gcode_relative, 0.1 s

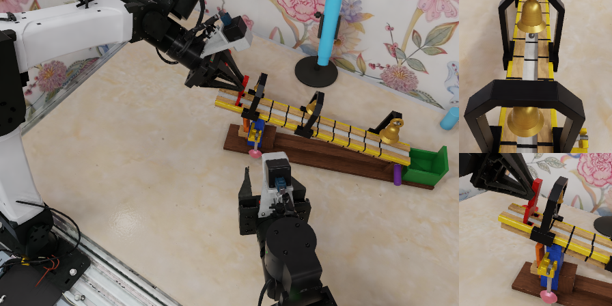R 277 -20 192, 77 62 -13, 63 -78 1, 52. L 425 123 192, 28 -78 -56, -94 -35 2, 15. Camera -7 -140 714, 46 30 -83, 54 -84 -1

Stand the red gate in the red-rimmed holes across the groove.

T1 G91 G1 X0.0 Y0.0 Z0.0 A0.0 B0.0 C0.0 S53.0
T2 G91 G1 X0.3 Y0.6 Z-0.4 A0.0 B0.0 C0.0 S0.0
